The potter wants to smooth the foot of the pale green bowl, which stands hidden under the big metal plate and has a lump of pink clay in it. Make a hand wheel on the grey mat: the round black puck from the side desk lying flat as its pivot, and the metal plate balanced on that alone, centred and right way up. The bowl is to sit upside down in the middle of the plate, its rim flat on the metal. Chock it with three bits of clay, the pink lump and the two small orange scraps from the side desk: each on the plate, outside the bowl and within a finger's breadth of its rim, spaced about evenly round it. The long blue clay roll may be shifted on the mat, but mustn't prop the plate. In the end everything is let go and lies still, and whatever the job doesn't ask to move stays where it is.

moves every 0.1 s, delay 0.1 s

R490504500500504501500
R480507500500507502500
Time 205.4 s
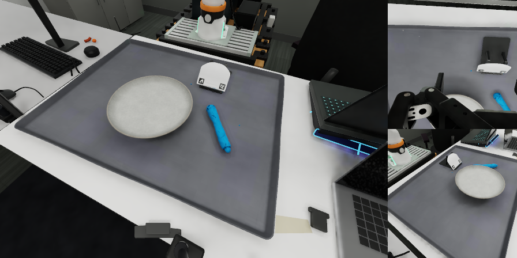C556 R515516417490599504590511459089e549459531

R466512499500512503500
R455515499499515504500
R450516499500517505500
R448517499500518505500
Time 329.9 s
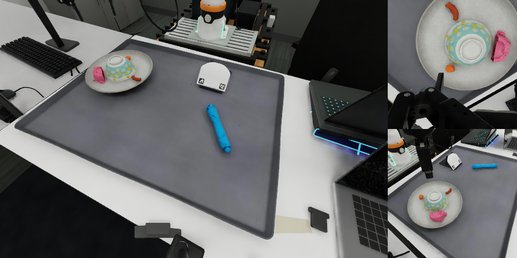C556 R432552387499600502409500458089e505448473

hold
hold
hold
hold
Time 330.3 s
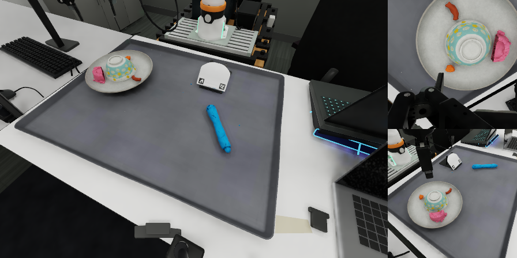C556 R432552387499600502409500458089e505448473

hold
hold
hold
hold
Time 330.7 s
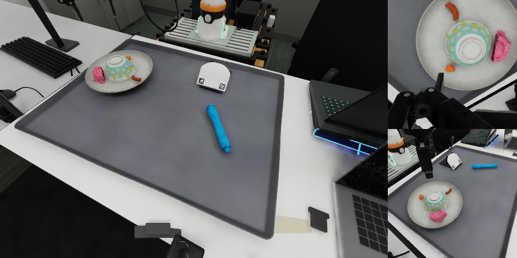C556 R432552387499600502409500458089e505448473

done
